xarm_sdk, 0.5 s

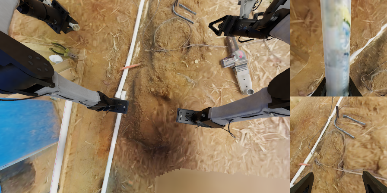R 459 -244 199, 53 63 -57, 41 -78 -47, 81. L 374 444 234, 42 -3 -91, 70 -62 34, 31. Camera 49 7 649, 5 8 -100, 15 -99 -7
right.set_servo_cartesian([459.0, -244.2, 198.6, -140.6, -42.0, -1.1])
right.set_gripper_position(745)
left.set_servo_cartesian([374.1, 443.5, 234.1, 159.3, -13.9, 53.6])
left.set_gripper_position(289)

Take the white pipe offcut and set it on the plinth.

right.set_servo_cartesian([437.9, -309.5, 167.6, -148.9, -44.0, 2.9])
right.set_gripper_position(815)
left.set_servo_cartesian([365.1, 508.1, 234.0, 165.3, -16.3, 60.6])
left.set_gripper_position(0)
